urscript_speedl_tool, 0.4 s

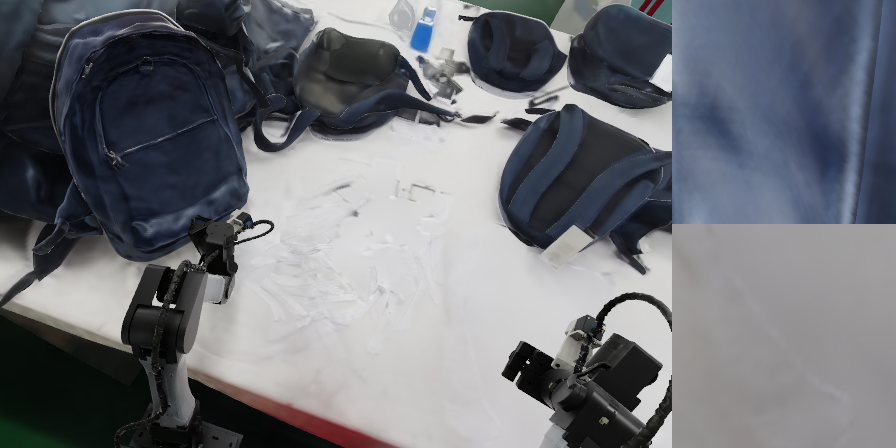R 401 693 146, 24 87 43, 85 2 -52, 93. L -262 925 541, -50 30 81, 22 95 -22, 22. Camera 1014, 8 86 51, 100 -9 0

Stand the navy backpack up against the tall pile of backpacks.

speedl(in_tool([0.000, 0.000, 0.000, 0.00, 0.00, 0.00]), a=5) # right
rq_move(0) # right
speedl(in_tool([0.000, 0.002, 0.000, 0.01, 0.00, 0.00]), a=5) # left
rq_move(231) # left
